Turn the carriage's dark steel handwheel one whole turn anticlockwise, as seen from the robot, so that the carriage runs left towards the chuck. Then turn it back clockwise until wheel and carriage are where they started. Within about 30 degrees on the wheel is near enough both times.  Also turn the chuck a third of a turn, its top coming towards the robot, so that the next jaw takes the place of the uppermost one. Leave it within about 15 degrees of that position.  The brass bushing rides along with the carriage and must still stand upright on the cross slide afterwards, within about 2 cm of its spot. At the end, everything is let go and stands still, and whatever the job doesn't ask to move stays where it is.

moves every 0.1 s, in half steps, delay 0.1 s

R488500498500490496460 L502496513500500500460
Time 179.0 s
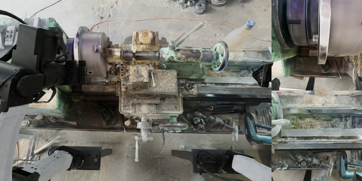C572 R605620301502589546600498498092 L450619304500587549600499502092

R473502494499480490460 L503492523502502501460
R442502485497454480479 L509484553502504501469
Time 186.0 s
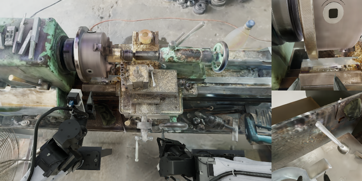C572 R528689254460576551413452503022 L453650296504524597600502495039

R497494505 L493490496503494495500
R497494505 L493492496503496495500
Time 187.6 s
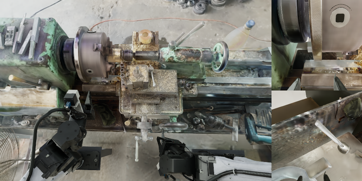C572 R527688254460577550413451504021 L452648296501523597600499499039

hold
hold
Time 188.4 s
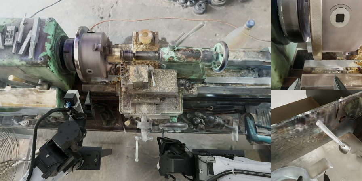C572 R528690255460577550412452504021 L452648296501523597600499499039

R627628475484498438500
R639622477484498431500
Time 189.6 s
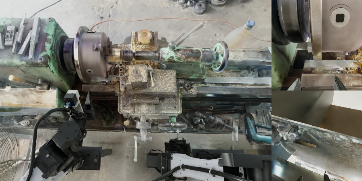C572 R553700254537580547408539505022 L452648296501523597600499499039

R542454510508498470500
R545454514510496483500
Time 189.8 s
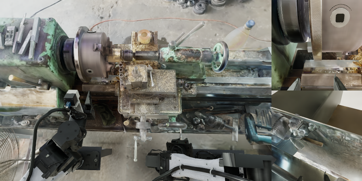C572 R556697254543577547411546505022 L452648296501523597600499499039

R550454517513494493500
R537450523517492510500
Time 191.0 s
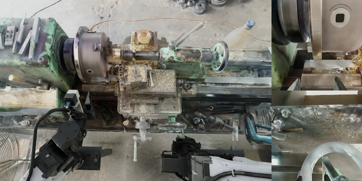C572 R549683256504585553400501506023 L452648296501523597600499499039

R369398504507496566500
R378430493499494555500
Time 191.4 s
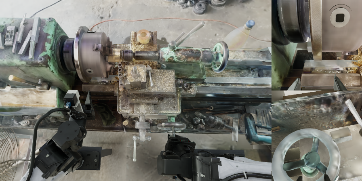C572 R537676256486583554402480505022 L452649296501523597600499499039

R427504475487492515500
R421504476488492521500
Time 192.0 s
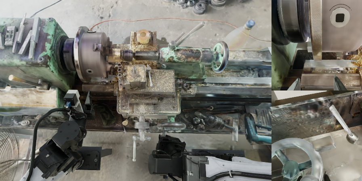C572 R529679256482583553403475505022 L452649296501523597600499499039

R417514460481488530500
R428522457477488528500
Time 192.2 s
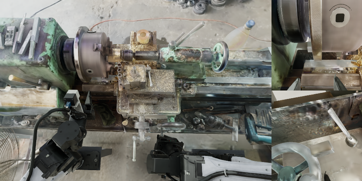C572 R527682256481583553403475505022 L452649296501523597600499499039

R437530453475488525500
R472526473485492514500
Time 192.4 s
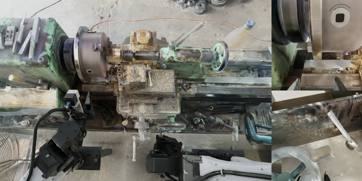C572 R527684256480583552404474505022 L452649296501523597600499499039

R505520491496498503500
R503514490
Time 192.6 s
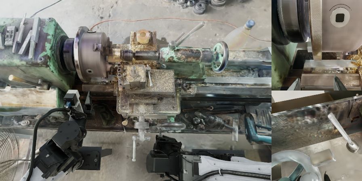C572 R527685256479583552404473505022 L452649296501523597600499499039

R501512489
R500512488494498503500
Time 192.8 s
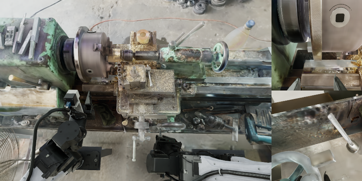C572 R527685256479583552404473505022 L452649296501523597600499499039

R500512488494498503500
R500512488494498503500
R500512488494498503500
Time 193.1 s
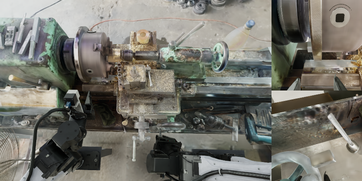C572 R526686256479583552404472505022 L452649296501523597600499499039

R501510489
R500506491
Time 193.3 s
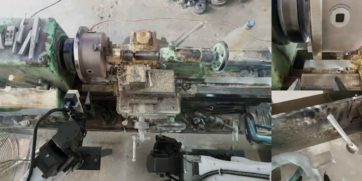C572 R526686256478582552404471505022 L452649296501523597600499499039

R502504492
R503504495
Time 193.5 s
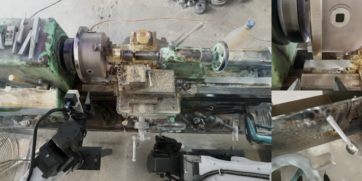C572 R526686255477583551405471505022 L452649296501523597600499499039

R502502497
hold
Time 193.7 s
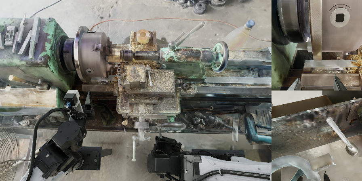C572 R526687255477583550405470505021 L452649296501523597600499499039

hold
hold
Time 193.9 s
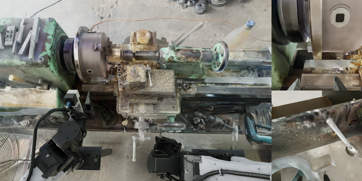C572 R526687255477584550405470505021 L452649296501523597600499499039

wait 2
R495532502
R487564499502500501500
R523564513509504489500
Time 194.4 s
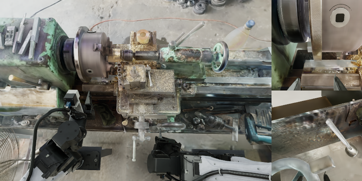C572 R525689255475583550405469505021 L452649296501523597600499499039

R564546525515508474500
R566502530516508475500
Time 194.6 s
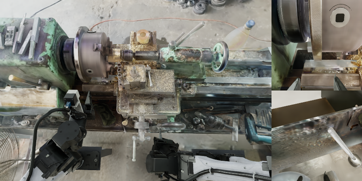C572 R525693254476583550405469505021 L452649296501523597600499499039

R563480531517508478500
R579474524512508470500
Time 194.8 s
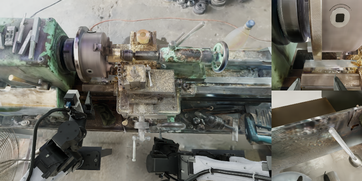C572 R525693254476583550405470504022 L452649296501523597600499499039

R592480515506506464500
R593478511505506464500
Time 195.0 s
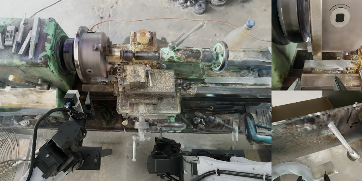C572 R527688254477583550404471504022 L452649296501523597600499499039

R590474507502506464500
R600476510504506461500
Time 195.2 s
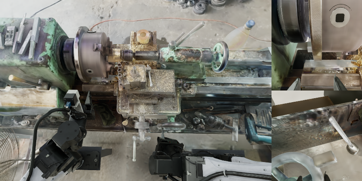C572 R529684254479584550404474504022 L452649296501523597600499499039

R608480513505506459500
R627506503499504449500
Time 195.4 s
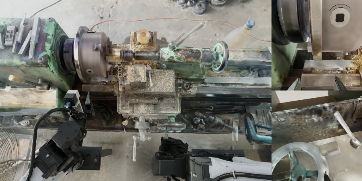C572 R533679254483585550402478504022 L452649296501523597600499499039

R644532494493504439500
R644546494492504433500
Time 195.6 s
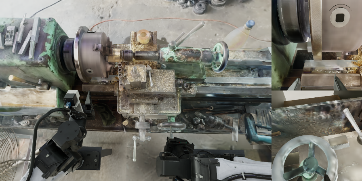C572 R538677254488586550401484504022 L452649296501523597600499499039

R639552493490506432500
R633560492489506434500
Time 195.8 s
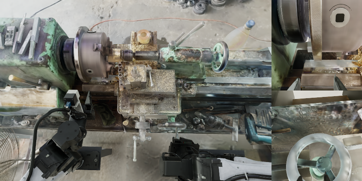C572 R544677254496587550400493504022 L452649296501523597600499499039

R627562491488506436500
R616564485485506441500
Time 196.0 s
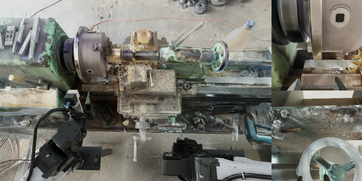C572 R549680253504587549400502504022 L452649296501523597600499499039

R609564481483508445500
R556540490491504456500
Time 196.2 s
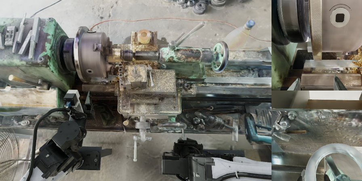C572 R551683253509587549400508504022 L452649296501523597600499499039

R504514500496502466500
R471506502500500472500
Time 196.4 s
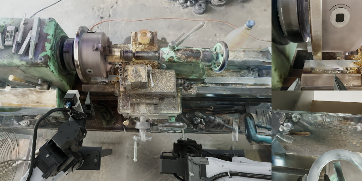C572 R552685253515586548401515504022 L452649296501523597600499499039

R436500503502498485500
R442518504
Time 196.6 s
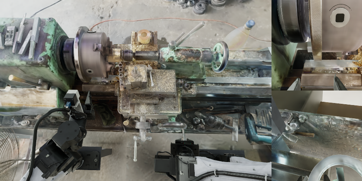C572 R552686253525585547403526504021 L452649296501523597600499499039

R453536501500500504500
R452544503500498516500
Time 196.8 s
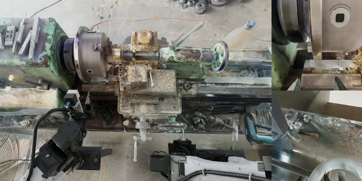C572 R552687253531583547406532505022 L452649296501523597600499499039

R449550506503498523500
R437546506503498531500
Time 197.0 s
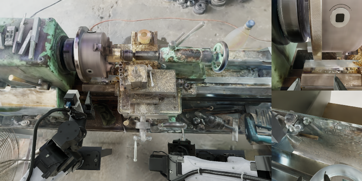C572 R553691253531583547405532505022 L452649296501523597600499499039

R427542507502498540500
R407530505502496554500
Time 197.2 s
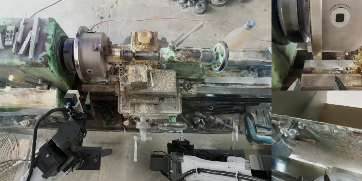C572 R552695253526584547404527506022 L452649296501523597600499499039

R390520504501496563500
R367488508505496576500
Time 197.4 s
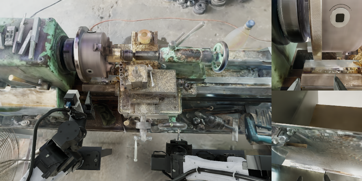C572 R548700253516587547401516506022 L452649296501523597600499499039

R351458512508496587500
R355428517513498587500
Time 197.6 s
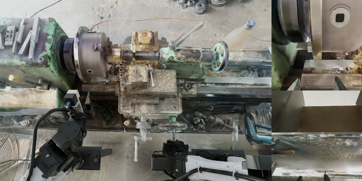C572 R542703253502588547400499506022 L452649296501523597600499499039

R362408521516500585500
R382398523515500575500
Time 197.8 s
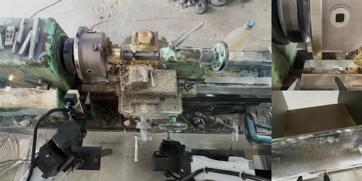C572 R534702252485587547402479506022 L452649296501523597600499499039

R400398522515502568500
R413394520513502558500
